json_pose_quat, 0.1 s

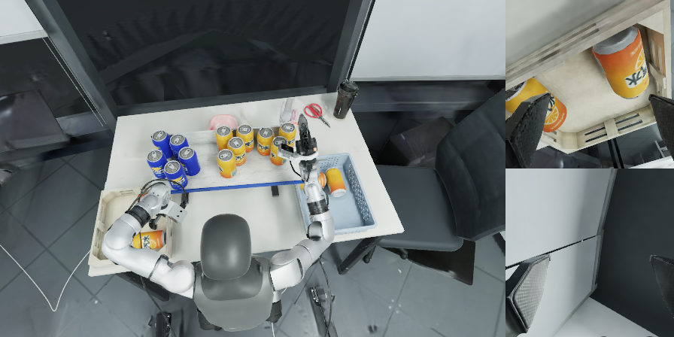R 370 -231 455, 49 16 85, -87 16 47, 80. L 251 257 141, -5 27 -96, -90 41 16, 80. Camera -177 -47 1070, 55 -3 -84, -9 -100 -2
{"right": {"position": [0.370, -0.231, 0.455], "rotation": [0.720, 0.109, 0.246, 0.640], "gripper": 0.080}, "left": {"position": [0.251, 0.257, 0.141], "rotation": [0.052, -0.530, 0.837, 0.126], "gripper": 0.080}}

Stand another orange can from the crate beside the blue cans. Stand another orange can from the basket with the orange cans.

{"right": {"position": [0.345, -0.279, 0.460], "rotation": [0.701, 0.179, 0.077, 0.686], "gripper": 0.081}, "left": {"position": [0.241, 0.286, 0.127], "rotation": [-0.069, -0.615, 0.781, 0.080], "gripper": 0.081}}
